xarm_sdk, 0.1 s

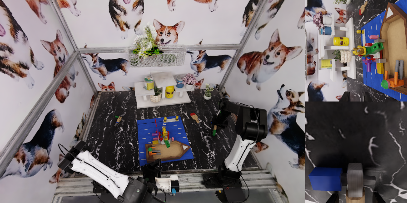R 338 -391 15, 0 0 -100, -47 -88 0, 35. L 41 50 232, 80 -46 -39, -43 0 -90, 16. Camera -145 74 863, 66 -1 -75, -3 -100 -2
right.set_servo_cartesian([338.1, -391.3, 15.0, 179.8, 0.0, -28.3])
right.set_gripper_position(335)
left.set_servo_cartesian([41.0, 49.5, 231.7, -113.2, -11.4, -114.9])
left.set_gripper_position(156)

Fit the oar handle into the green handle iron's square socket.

right.set_servo_cartesian([338.1, -391.1, 15.0, 179.9, 0.0, -28.3])
right.set_gripper_position(0)
left.set_servo_cartesian([41.1, 49.7, 231.7, -113.2, -11.4, -114.9])
left.set_gripper_position(151)
